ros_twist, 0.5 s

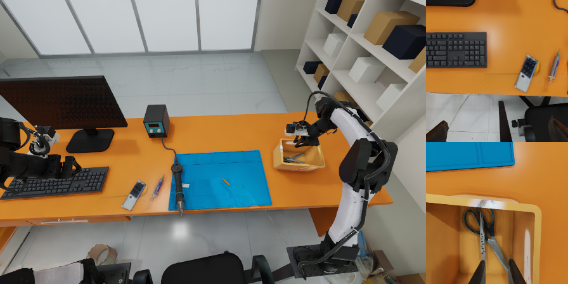R 443 -424 134, 18 35 -92, 98 -16 13, 19. L 268 441 312, 46 -1 -89, -1 -100 0, 92. Camera -78 -3 806, 64 -4 -76, -8 -100 -1

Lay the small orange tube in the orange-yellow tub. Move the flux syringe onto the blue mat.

right_twist: {linear: {x: -0.050, y: 0.134, z: -0.006}, angular: {x: 0.02, y: 0.12, z: -0.26}}
right_gripper: {position: 0.034}
left_twist: {linear: {x: 0.023, y: -0.065, z: -0.067}, angular: {x: -0.01, y: 0.02, z: -0.09}}
left_gripper: {position: 0.044}
